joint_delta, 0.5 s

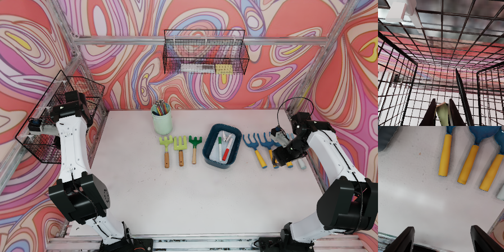R joints -6 89 78 -72 -4 -27, 297 -326 166, 13 6 -99, 35 -94 -1, 71. L joints 20 97 106 -80 -43 -68, 288 529 300, -2 72 -69, 100 7 5, 16. Camera -123 67 899, 64 -1 -77, -1 -100 0

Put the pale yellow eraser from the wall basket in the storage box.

R500500500500501500499 L435488655389501493485
